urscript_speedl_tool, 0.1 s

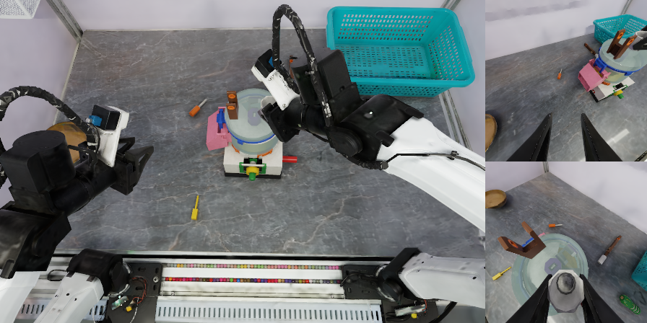R 40 489 319, -48 67 56, 73 -4 68, 38. L -218 488 234, 38 55 75, 89 0 -45, 41. Camera 693, -3 92 38, 100 3 0

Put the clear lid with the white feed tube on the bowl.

speedl(in_tool([-0.009, 0.004, 0.003, 0.04, 0.07, 0.04]), a=5) # right
rq_move(171) # right
speedl(in_tool([0.000, 0.000, 0.000, 0.00, 0.00, 0.00]), a=5) # left
rq_move(146) # left
